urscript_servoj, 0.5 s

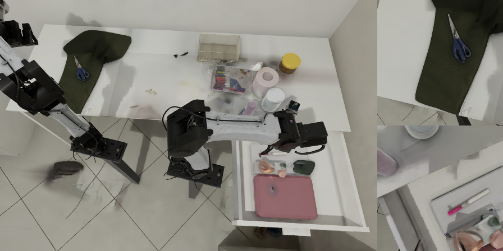R joints -72 75 59 -56 -26 -54, 155 -437 159, 50 -12 -86, -25 -97 -1, 42. L joints 59 88 109 -90 15 32, 195 439 319, 40 18 -90, 41 -91 0, 95. Camera -199 -221 877, 40 10 -91, 24 -97 0
servoj([-1.2576, 1.3122, 1.0262, -0.9848, -0.4525, -0.9368]) # right
rq_move(141) # right
servoj([1.0295, 1.5369, 1.9059, -1.5629, 0.2589, 0.5508]) # left
rq_move(0) # left

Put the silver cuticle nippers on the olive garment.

servoj([-0.6530, 1.3209, 1.0888, -0.9218, -0.3362, -0.6148]) # right
rq_move(255) # right
